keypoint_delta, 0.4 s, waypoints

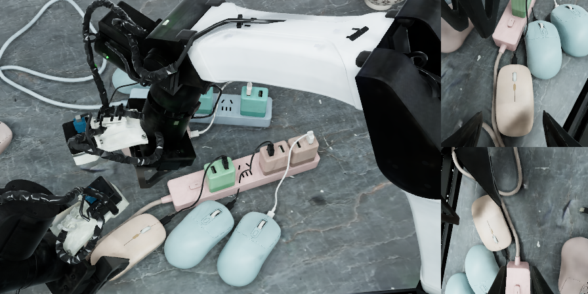R -103 627 324, -34 91 -23, -31 12 94, 25. L -155 666 235, 51 75 41, 63 -1 -77, 71. Camera 724, 0 87 50, 100 0 0

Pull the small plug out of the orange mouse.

R500500500501499496499501504 L503540501494503502499503495
